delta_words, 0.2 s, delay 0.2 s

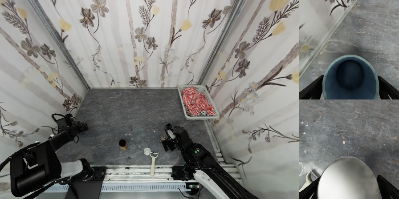R 129 701 247, -35 76 55, 84 -1 54, 95. L -525 747 337, -32 77 56, 87 0 49, 95. Camera 804, 1 77 63, 100 -1 0

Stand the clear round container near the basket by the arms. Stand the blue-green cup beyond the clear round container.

R left 8 down 14 away 7 ccw 1 tipleft 1 close 42 L left 5 down 12 away 8 tipaway 1 close 42
